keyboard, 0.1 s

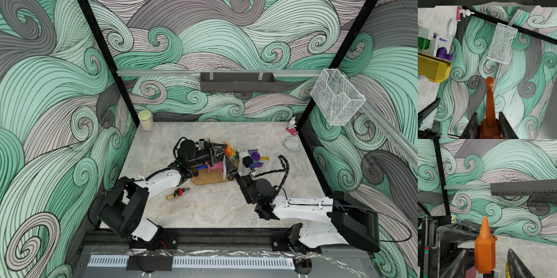R 95 577 403, -36 -20 91, 92 4 38, 46. L 73 600 455, 92 4 39, -9 -95 30, 26. Camera 861, 0 76 65, 100 0 0

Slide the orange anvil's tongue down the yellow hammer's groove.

R> a1 w3 L> x26
